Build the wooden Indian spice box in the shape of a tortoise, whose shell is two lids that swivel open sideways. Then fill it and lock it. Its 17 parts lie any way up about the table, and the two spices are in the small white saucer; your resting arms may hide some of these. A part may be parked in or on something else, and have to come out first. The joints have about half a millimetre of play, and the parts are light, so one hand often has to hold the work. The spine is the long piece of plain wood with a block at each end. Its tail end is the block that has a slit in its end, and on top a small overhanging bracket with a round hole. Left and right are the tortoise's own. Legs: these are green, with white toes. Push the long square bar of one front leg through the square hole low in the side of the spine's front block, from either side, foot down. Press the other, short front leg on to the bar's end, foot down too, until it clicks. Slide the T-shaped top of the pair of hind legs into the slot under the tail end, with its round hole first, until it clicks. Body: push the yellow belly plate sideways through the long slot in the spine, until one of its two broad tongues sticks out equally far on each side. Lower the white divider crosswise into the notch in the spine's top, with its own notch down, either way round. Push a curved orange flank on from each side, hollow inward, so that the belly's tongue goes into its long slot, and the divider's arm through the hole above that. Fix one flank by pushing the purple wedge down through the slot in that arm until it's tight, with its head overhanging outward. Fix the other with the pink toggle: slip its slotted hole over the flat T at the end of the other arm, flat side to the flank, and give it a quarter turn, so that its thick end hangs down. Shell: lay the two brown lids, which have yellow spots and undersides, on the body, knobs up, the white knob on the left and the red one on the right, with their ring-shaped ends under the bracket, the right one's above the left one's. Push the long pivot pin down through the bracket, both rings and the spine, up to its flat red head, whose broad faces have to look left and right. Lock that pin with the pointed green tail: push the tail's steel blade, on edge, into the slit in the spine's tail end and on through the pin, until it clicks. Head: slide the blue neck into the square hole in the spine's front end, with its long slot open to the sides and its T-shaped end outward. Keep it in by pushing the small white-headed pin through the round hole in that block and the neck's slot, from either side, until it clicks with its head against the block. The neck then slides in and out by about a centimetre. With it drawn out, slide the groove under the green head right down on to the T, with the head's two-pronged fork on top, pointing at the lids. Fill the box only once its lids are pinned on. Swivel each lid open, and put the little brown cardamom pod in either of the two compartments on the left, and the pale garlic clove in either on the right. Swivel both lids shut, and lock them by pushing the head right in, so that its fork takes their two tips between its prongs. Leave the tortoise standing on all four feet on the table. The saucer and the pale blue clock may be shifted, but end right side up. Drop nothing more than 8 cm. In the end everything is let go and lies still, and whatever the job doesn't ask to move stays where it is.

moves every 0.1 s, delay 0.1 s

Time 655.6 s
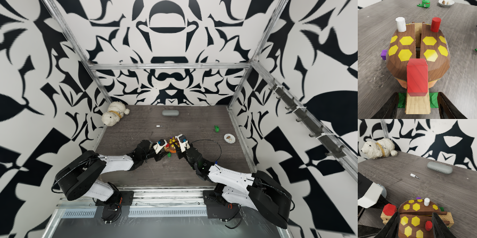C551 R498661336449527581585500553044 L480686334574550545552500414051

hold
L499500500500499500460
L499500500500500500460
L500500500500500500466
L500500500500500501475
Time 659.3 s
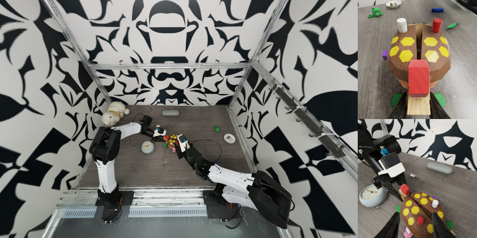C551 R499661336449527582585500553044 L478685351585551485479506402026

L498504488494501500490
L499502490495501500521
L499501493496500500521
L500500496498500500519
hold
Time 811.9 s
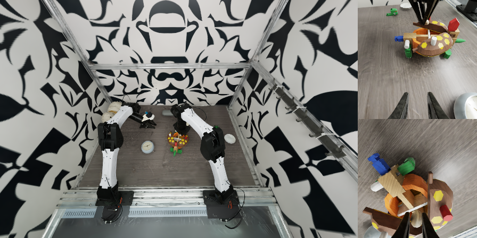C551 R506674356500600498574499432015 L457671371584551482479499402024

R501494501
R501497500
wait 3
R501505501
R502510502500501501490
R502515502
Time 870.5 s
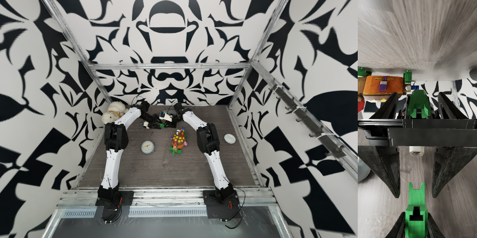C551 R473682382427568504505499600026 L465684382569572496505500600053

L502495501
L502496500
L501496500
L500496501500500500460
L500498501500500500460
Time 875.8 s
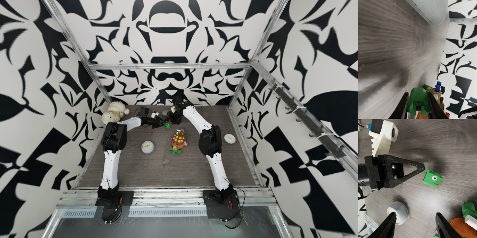C551 R481669379448584513585553498054 L472690393588544519543410508023

R497500505490525500500 L499459513542510497490
R497501504490526500500 L499459512542510498490
R497501505491526501500 L500458512543509498490
R497502505491526501500 L500459510543509498490
R498502505491526501500 L499459509543509498490
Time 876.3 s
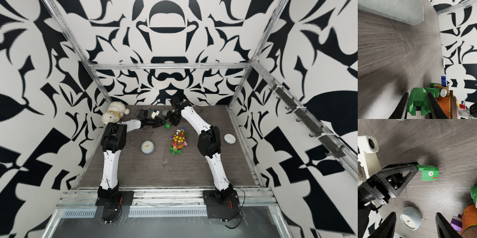C551 R480669378452586516581551469054 L472689393590537521541411479023

R498503505492526501500 L498459509543508498490
R498503505492526501500 L498458509544508499490
R497503505493526501500 L497458507544508499490
R498503505493527501500 L498458506544507499490
R498504506493527501500 L497459505544507499490
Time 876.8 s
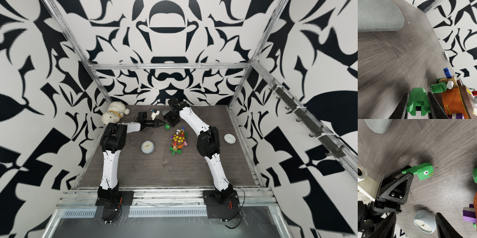C551 R480670378456588518566545440054 L472688391593530522537423448023

R498504506493527502500 L497459504544507499490
R499504506494527502500 L497459504544507499490
R499504506494527502500 L497459503544506499490
R499505505494527502500 L497460501544506499490
R498503506495527502500 L496460500544506499490
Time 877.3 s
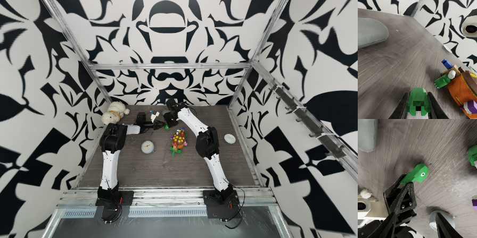C551 R479671378461590522540538417054 L472687388595521522530446421023

R497508507496524502500 L496460499544505500490
R496512508497521501500 L496460499545505500490
R497512508499515500500 L496460498545505500490
R499510508500509499500 L496461497545505500490
R500511507500505498500 L495462496544504499490
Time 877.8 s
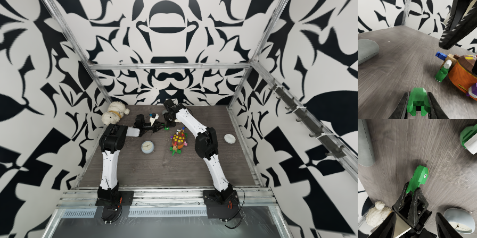C551 R477672378464590525521534408054 L472686385597515521525473407023

R501511506500503498500 L495463495543503499490
R500511506501502498500 L495463499536502499490
R500511506 L496464500534502499490
R500511505 L496465500532501499490
R500510503 L495467498532501500490
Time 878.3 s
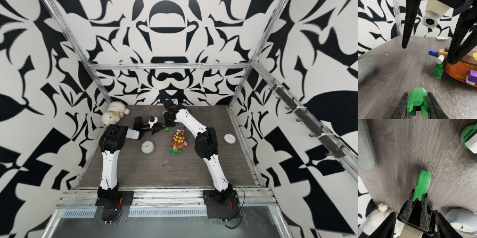C551 R478673380465590527517535408054 L471684381598509519519503402023

R500506501 L495469500527500500490
L495468500527500499490
L495468500529500499490
L496469500526500499490
L496470502522499499490
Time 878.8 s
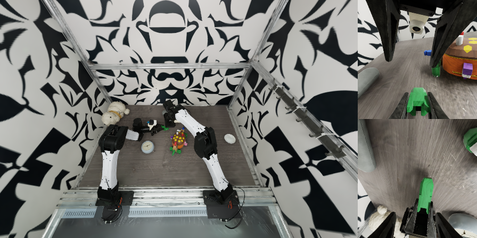C551 R478674380466590527518535408054 L471683378598506518516519403023

L496471505518499499490
L496472506516498499490
L496472506515498499490
L497472506514498499490
L497475506512498499490
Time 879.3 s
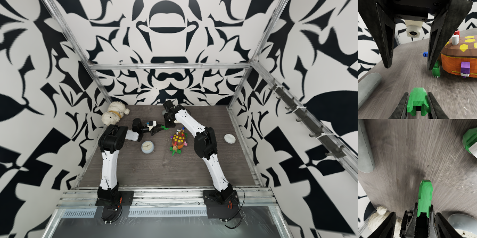C551 R478675380466590527518534408054 L470680378598504518516528405023

L498484504508498499490
L499494503504498500490
L500501502
L500503501
L500502501
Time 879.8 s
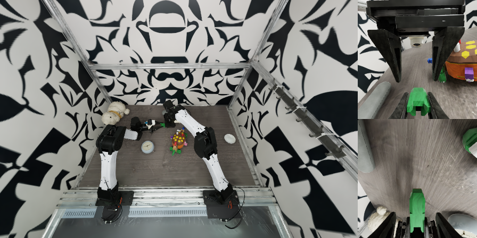C551 R478675380466590527518534408054 L470675379598502518516536408024

L500502501
L500502501
L500502500
L500502500
hold
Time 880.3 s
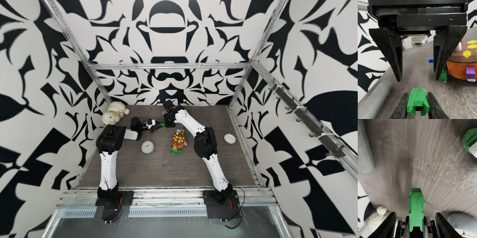C551 R478675380466590527518534408054 L470675379598502519517536408023

hold
hold
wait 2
R498503500
R497506501501501500500
R495510502
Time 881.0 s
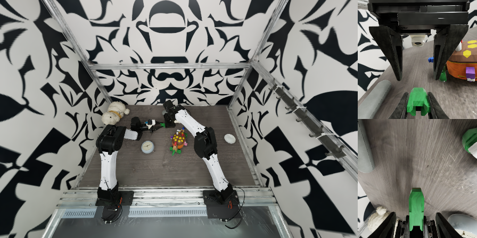C551 R478676380466590527518534408054 L470676379598503519517535408024

R494510505
R493509508
R494512509
R496513508
R497517508
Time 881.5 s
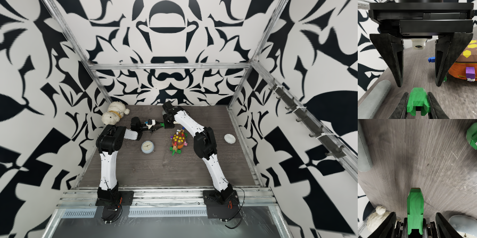C551 R476677380465589528517536408054 L470676379598503519517535408024

R497520507
R497522507
R496522507
R496521507
R496520508
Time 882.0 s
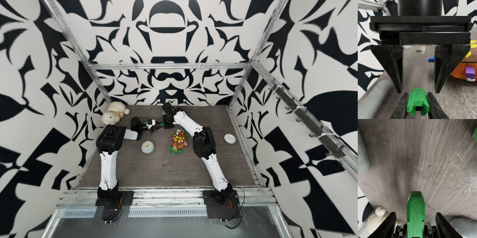C551 R475680381465590527518535408054 L470676379598503519517535408024

R497516508
R498513507
R498510506
R498509506
R498509506
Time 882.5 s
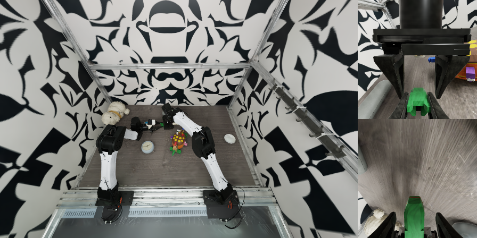C551 R474682381465590527518535408054 L470676379598503519517535408024

R499509506
R499508505
R499504503
R499500502501500500460
R499498502501500500460
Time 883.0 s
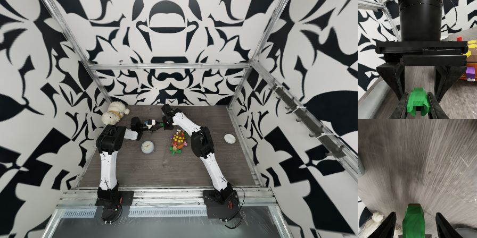C551 R474685382467590528517535408035 L470676379598503519517535408024

R500498501501500500464
R500499500500500500475
R500499500500500500475
R500499500500500500475
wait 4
L500501500500500500521
L500501500500500500521
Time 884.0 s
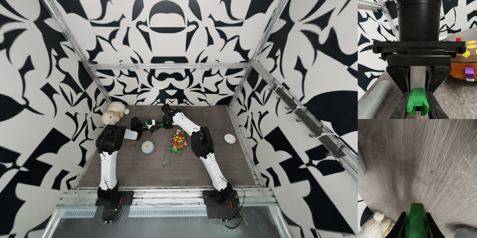C551 R474684383467590528517535408025 L470676379598503519517535408025

L500501500500500500519
hold
R501502499
R501502499
R501502499
R501502499 L487501497
R501502499 L474500494
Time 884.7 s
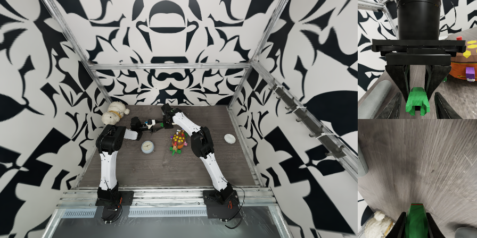C551 R474684383466590529517536408025 L469676379598503519517535408043

R501502499 L463500492
R501502499 L460496491
R501502499 L475494492502503500500
R501502499 L490494492502504500500
R508499501501497497490 L500496493501504500500
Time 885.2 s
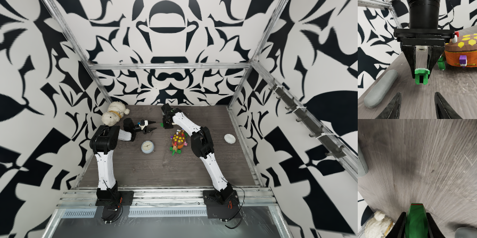C551 R474684383466590529517536408025 L456676379597503523521534408043

R514496503502494494490 L502497494500504500500
R522492504504489489490 L502497495500503500500
R526487504505485486490 L502497495
R531482507507483485490 L501500498498503500500
R533483506507482484490 L501503500495503500500
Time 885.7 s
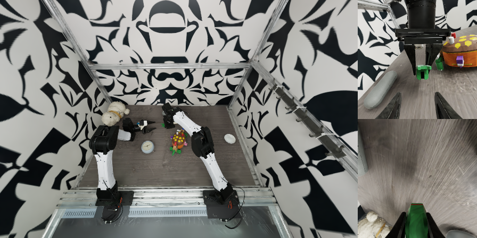C551 R478681383472592528531536412025 L456675377598503521518535408043

R533487503505482483490 L515507505491504501500
R530483502505482484490 L528510510487504502500
R524481503505484487490 L534511511487504503500
R524485502504484487490 L538518509484504504500
R526487500503484487490 L537524509482502505500
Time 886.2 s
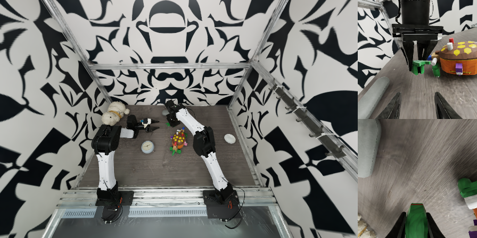C551 R488679384482595527553533422025 L466674378599505511510528404043

R524488501503486488490 L532527510483501505500
R525487501503485488490 L535532507481501507500
R526485502503484488490 L537538503480501508500
R523483502504486490490 L532537502481501508500
R525482502504484489490 L531536499482501509500
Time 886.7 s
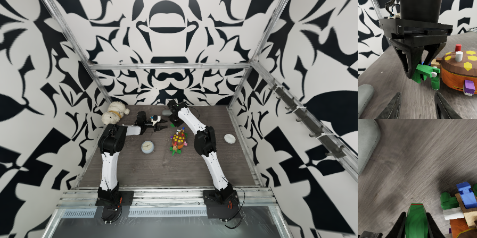C551 R496680383491597524569524432025 L482676379599512505503515401043

R527482501504483487490 L530536498483501509500
R523482500503486490490 L520532500486500508500
R525482499502485489490 L510529501489499506500
R528480499502483488490 L502527502492499505500
R523480499503487491490 L499524503494499503500
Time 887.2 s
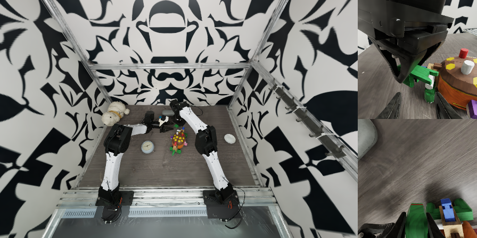C551 R503680383499597523583514445025 L490680378598518501500504400043

R523480498502486491490 L499522504495499503500
R522478498502486491490 L499521504495498502500
R521476499503486491490 L498519503496499502500
R518479499503489493490 L498511502
R515482499503492495490 L499503502
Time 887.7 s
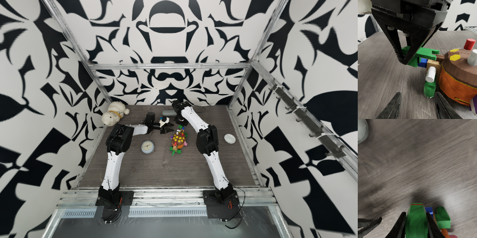C551 R508681382505598521590504457025 L490685378598521500500500400043

R512484500504494497490 L499497502
R511486502504495498490 L499497502
R510487503504495498490 L499498501
R510488503504496498490 L500498501
R510488503503498498490
